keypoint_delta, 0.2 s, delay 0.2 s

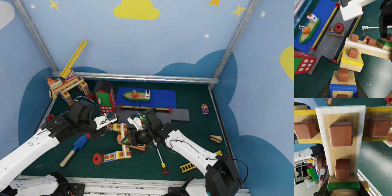R -76 722 304, -81 58 -6, 54 78 30, 31. L -164 686 363, 54 76 36, 39 16 -91, 31. Camera 901, 3 78 62, 100 -3 0

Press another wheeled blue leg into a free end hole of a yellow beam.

R500499500517524509483475490 L490512500480504519504515463
